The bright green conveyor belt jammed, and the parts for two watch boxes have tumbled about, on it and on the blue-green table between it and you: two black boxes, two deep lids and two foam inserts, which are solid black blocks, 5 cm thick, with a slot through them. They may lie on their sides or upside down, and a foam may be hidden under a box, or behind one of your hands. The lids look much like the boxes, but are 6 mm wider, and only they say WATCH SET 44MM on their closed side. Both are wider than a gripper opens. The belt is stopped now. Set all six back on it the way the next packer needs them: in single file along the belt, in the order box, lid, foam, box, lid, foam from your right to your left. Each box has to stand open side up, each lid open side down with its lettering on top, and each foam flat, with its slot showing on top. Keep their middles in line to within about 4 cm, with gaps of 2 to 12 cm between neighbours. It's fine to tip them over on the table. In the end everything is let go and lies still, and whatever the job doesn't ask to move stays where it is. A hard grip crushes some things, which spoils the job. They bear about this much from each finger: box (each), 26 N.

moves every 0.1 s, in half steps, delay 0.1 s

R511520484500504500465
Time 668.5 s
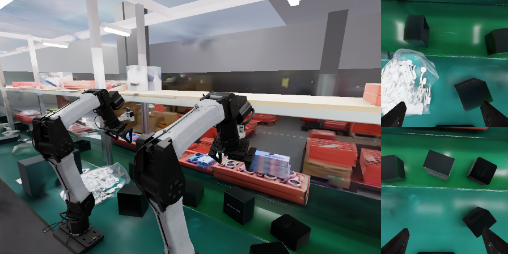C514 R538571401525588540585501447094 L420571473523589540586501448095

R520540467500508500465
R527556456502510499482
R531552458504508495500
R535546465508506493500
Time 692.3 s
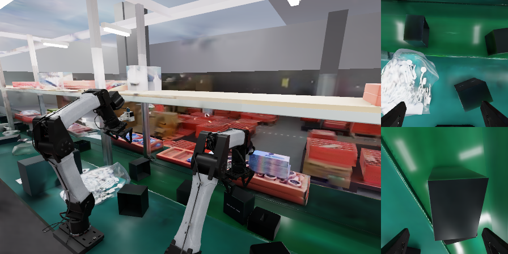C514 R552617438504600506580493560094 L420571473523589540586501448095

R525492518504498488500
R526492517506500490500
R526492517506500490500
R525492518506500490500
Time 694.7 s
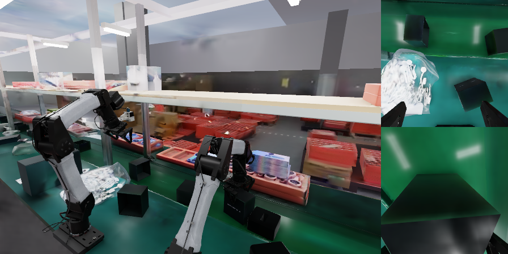C514 R556631443508600505579491561094 L420571473523588540586501448095

R496482493503500498477
R497480495505500497477
R497478495503500498488
R497478495503500498494
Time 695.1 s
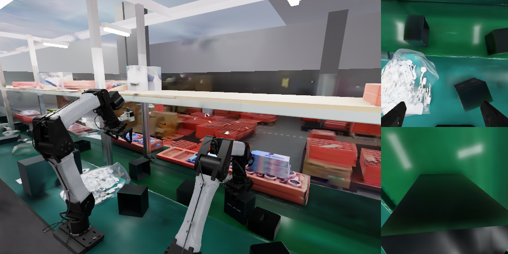C514 R556632442508600505579491561078 L420571473523588540586501448095

R497470495503500498494
R497462495503500498494
R496446498503500498504
R496434498
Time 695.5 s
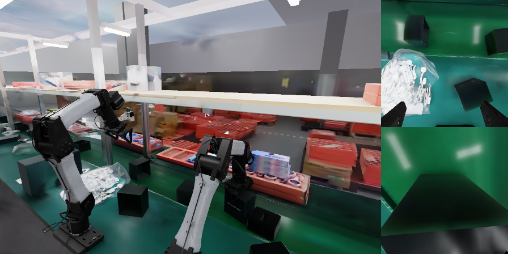C514 R556630442508599506579489561078 L420571473523589540586501448095

R499442498
R497458495
R495476491
R496482493
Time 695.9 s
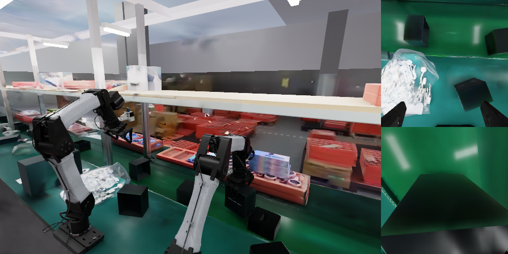C514 R556625443509599507579489561078 L420571473523589540586501448095

R497482495
R499482498
R500482500
R501484502
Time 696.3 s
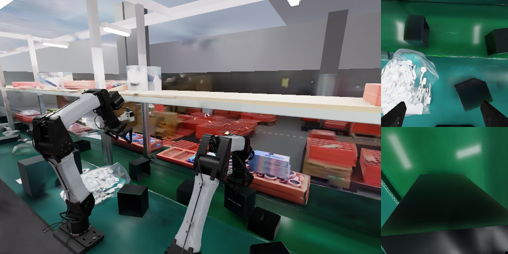C514 R556624442508599506579490561078 L420571473523589540586501448095

R501488502
R500496500
hold
hold
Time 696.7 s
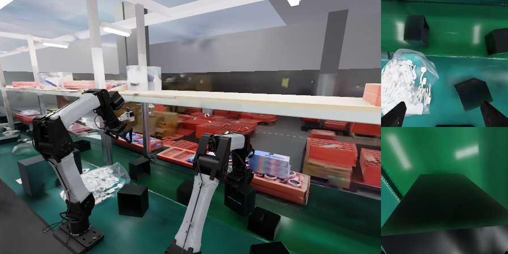C514 R556622442509599507579489561078 L420571473523589540586501448095

hold
R503484498507514508500
R505464497513528513500
R507450496517538518500
R509444492521544523500
R509450488520546525500
